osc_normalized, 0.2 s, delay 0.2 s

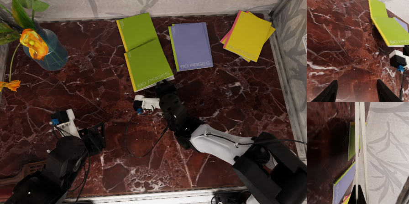R 422 -46 90, 92 19 -35, 32 19 93, 2. L 256 173 141, 71 -20 -67, 16 -89 43, 62. Camera 154 8 758, 27 -3 -96, -6 -100 2

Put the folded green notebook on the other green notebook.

[0.186, 0.053, -0.068, 0.026, 0.011, -0.004, 1.00, -0.003, -0.003, 0.000, 0.006, 0.008, -0.002, -0.29]
